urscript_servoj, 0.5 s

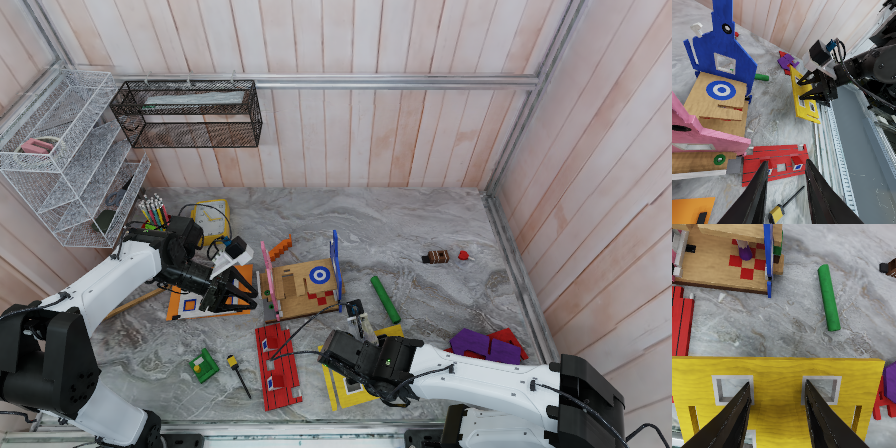R joints 67 68 41 -44 30 46, 169 -125 101, 56 5 -83, 23 -97 10, 50. L joints -9 93 68 -66 61 60, 248 110 188, -15 -86 -48, -90 -8 43, 38. Camera -124 -62 877, 64 -1 -77, -1 -100 0
servoj([1.1693, 1.1897, 0.7144, -0.7757, 0.5151, 0.7952]) # right
rq_move(120) # right
servoj([-0.1631, 1.6162, 1.1879, -1.1458, 1.0702, 1.0441]) # left
rq_move(151) # left

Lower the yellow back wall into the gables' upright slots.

servoj([1.3407, 1.1837, 0.8274, -0.7630, 0.8953, 0.8118]) # right
rq_move(150) # right
servoj([-0.2824, 1.5550, 1.2157, -1.2077, 1.1326, 0.8448]) # left
rq_move(152) # left
